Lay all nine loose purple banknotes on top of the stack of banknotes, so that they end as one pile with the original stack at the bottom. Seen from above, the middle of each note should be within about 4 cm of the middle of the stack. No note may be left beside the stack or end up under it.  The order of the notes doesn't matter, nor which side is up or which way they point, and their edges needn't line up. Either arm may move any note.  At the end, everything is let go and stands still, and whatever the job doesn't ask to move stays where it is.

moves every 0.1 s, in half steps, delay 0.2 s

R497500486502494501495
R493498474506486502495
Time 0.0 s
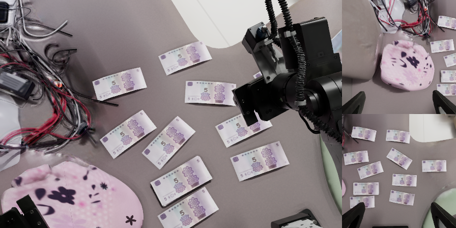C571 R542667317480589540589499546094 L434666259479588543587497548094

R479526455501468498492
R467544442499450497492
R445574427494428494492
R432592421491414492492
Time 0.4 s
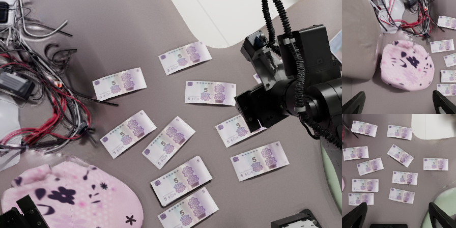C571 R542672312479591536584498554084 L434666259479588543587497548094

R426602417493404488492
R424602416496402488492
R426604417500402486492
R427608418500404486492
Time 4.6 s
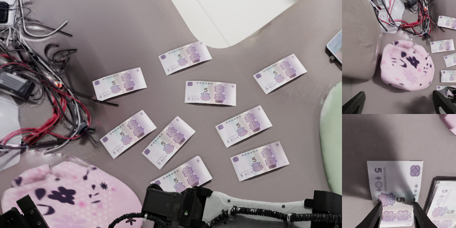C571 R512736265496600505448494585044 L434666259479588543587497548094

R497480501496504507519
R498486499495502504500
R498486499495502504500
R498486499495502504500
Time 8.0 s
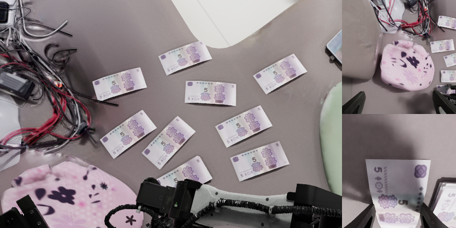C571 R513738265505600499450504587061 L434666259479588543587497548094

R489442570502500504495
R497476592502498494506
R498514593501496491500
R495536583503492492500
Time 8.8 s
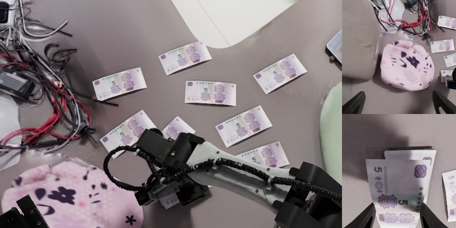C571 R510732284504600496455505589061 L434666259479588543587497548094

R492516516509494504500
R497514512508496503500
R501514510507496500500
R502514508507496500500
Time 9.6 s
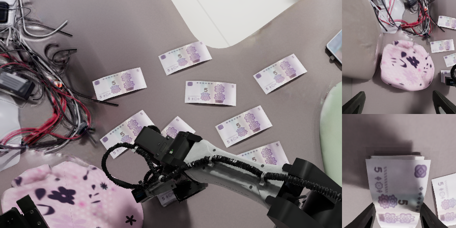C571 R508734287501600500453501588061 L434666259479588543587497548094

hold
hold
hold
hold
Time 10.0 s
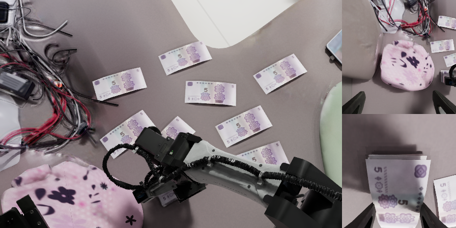C571 R508735287502600501452500588061 L434666259479588543587497548094

R501500498500500500520
R501500498500500500519
R497472505502498504512
R492440512506498509500
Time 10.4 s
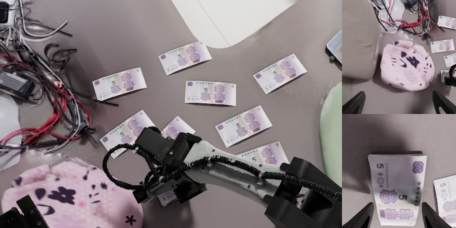C571 R508735287502600500452500588079 L434666259479588543587497548094

R491438542506488506500
R489438570503480502500
R487454606502468501500
R491480621499456494500
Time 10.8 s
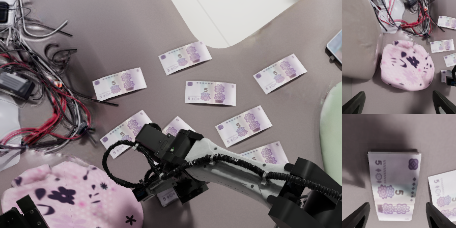C571 R507730292498600503450496586080 L434666259479588543587497548094

R496508610497454493500
R496518596499454494500
R497524555498464496500
R493528532500474500500
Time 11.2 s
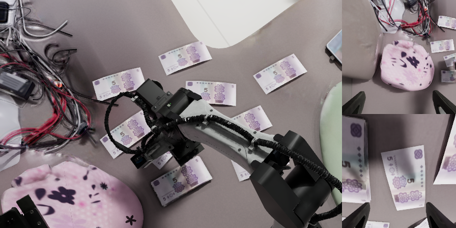C571 R505731312499600504436497577080 L434666259479588543587497548094

R492518516502484501500
R489510512502490504500
R493506507
R497504505
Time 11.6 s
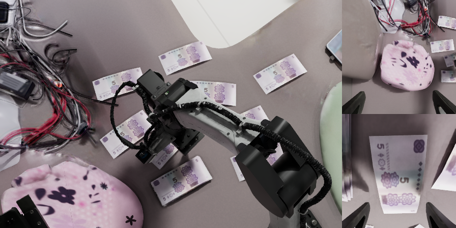C571 R505735315500600503428498570080 L434666259479588543587497548094

R498504503
R499504502
R499504502
hold
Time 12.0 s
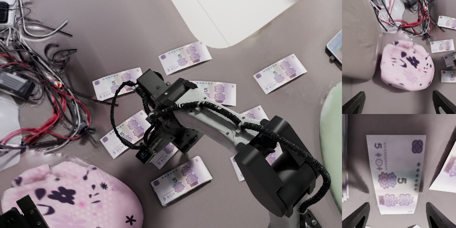C571 R505735316500600503427498569080 L434666259479588543587497548094

R496498502
R497498501
R497498501
R497498501
R497498501
R497498501
R496498499
R498504499498500499500
R499512497497500498500
R501520496495500497500
R502522497493500496500
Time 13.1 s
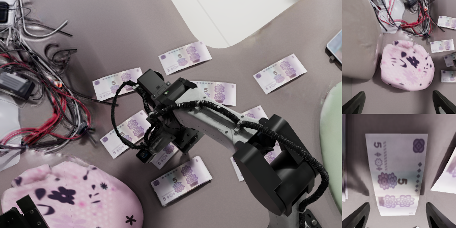C571 R505736316500600502428499569080 L434666259479588543587497548094

R503522495494500494495
R503520495496500495495
R504524493494500494492
R509532489491500492492
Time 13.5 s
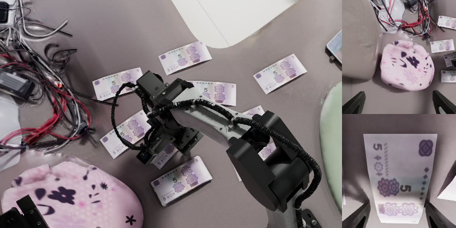C571 R505739316502600500428501569076 L434666259479588543587497548094

R511532488491500492492
R513534484489500491492
R507484497494502494492
R502434508499502497492
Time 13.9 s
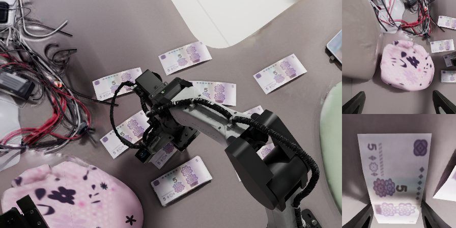C571 R504739317501600501427500569064 L434666259479588543587497548094

R508416484501510498492
R520408456500520500495
R542426398498532499495
R556440359497542501506
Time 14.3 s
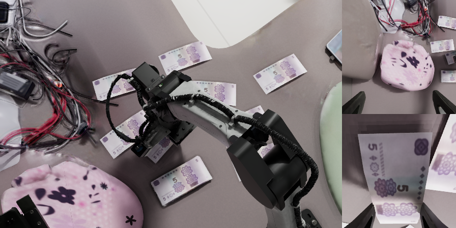C571 R503732318499600503429498571062 L434666259479588543587497548094

R554474344496542499500
R544496361497542501500
R532522406498536499500
R517538442498530499500
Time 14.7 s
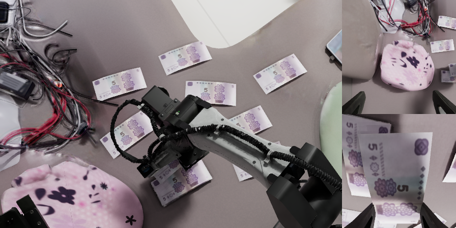C571 R511727298499600502441498581062 L434666259479588543587497548094

R503534473502522501500
R497524486502514501500
R496514492502508501500
R497510491
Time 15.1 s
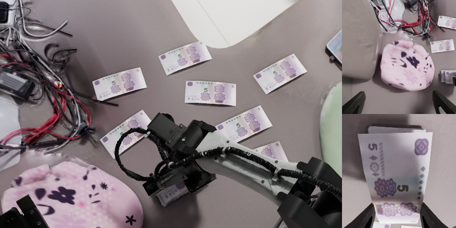C571 R514732291502600500450501587062 L434666259479588543587497548094

R501508488
R502508487
R502508487
R503508488
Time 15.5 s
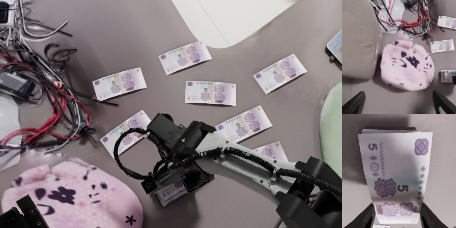C571 R513732292501600501452499587062 L434666259479588543587497548094

R502506489
R502502494
hold
hold
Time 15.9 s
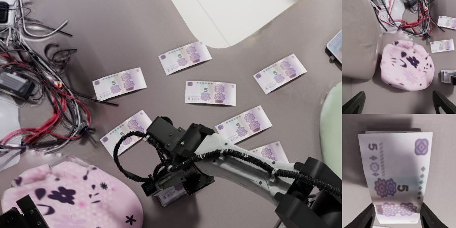C571 R513733290502600500452500588062 L434666259479588543587497548094

hold
hold
R502500501500500500519
R502500501500500500519
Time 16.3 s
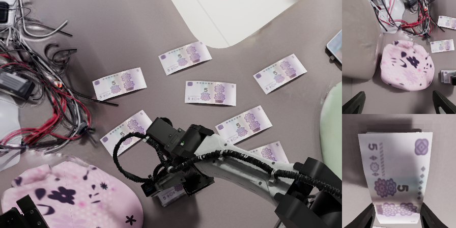C571 R513733290502600500452501588062 L434666259479588543587497548094

R494476506502500504512
R485450512504498508500
R458448534497496515500
R430448554493492522500
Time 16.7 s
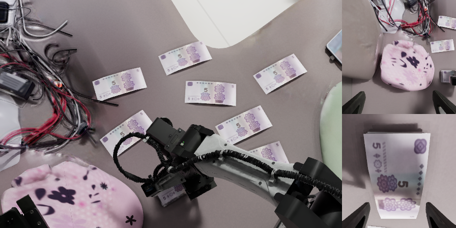C571 R513733290502600500452501588079 L434666259479588543587497548094

R398464577483488529500
R388490589474484531500
R382504590471480536500
R380504586472478539500
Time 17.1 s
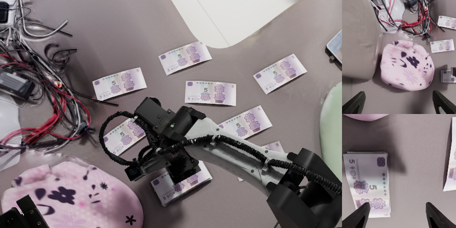C571 R498728302488599497451496587079 L434666259479588543587497548094

R396504570476480537500
R412506557478482533500
R445512533480484523500
R465518520483488518500
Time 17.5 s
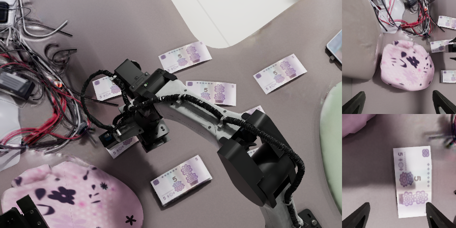C571 R479732316472595486445496584079 L434666259479588543587497548094

R486514507486492510500
R495506504491494506500
R497496508494496506500
R498492511497498505500
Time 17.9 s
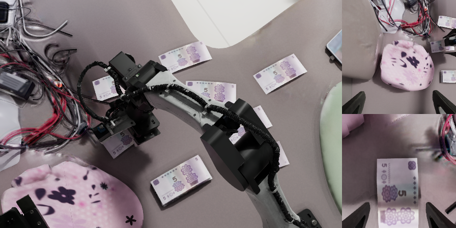C571 R475736317468592480442498581079 L434666259479588543587497548094

R498492511497498505500
R501494510497498505500
R501494510
R502496508
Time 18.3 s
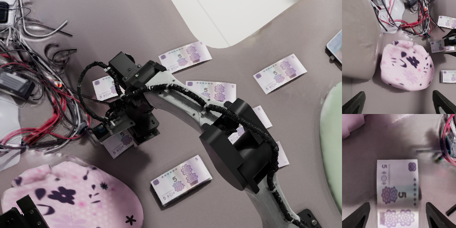C571 R475735318467592479442497581079 L434666259479588543587497548094

hold
R502500497
R502500494
R502500497
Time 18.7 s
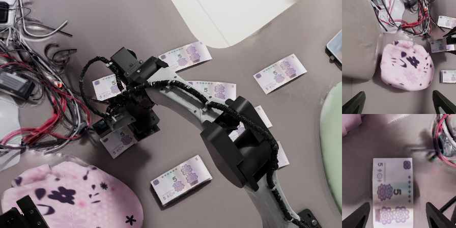C571 R475735319465591479441497581079 L434666259479588543587497548094

hold
hold
hold
R501508498499500497500
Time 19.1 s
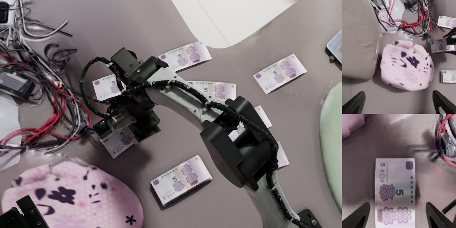C571 R475735319466591478441498581079 L434666259479588543587497548094

R502516497498500496500
R502522497496500495500
R503526495496500495500
R503524495496500495500
R503522495496500495500
R504524493496500495495
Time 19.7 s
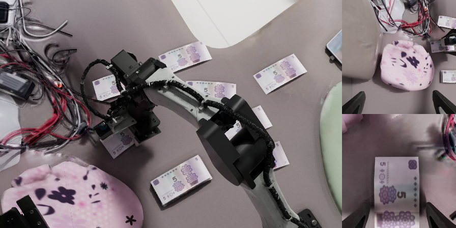C571 R476738318468591475441501581079 L434666259479588543587497548094

R507532493494500494495
R509538489493500493492
R512546486492500490492
R514546486491500489492
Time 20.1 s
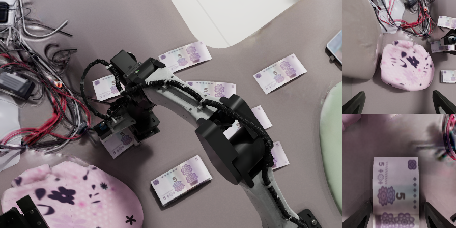C571 R475738319467591475441501581073 L434666259479588543587497548094

R517548482492500487492
R513486484496500492492
R509424489499500497492
R525408473501502498492
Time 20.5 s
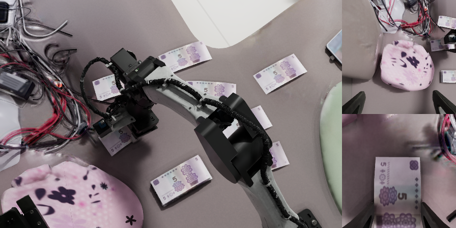C571 R474739320466591475441500581062 L434666259479588543587497548094

R535398466506504502495
R562408440508506503495
R582422425508510503506
R593450415508512503500
